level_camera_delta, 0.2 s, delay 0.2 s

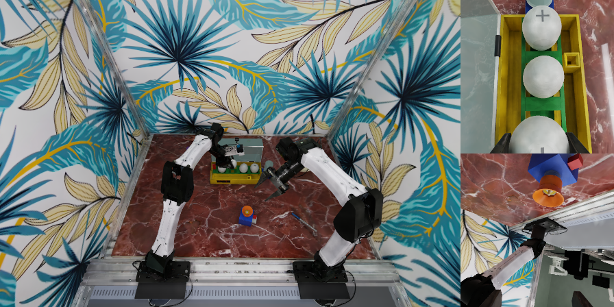R 130 662 338, -67 66 -34, 58 17 -80, 58. L 18 789 561, 59 81 -2, -1 -1 -100, 44. Camera 889, 1 78 62, 100 -1 0

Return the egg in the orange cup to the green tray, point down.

R500500500500500500501 L500521495495500499496
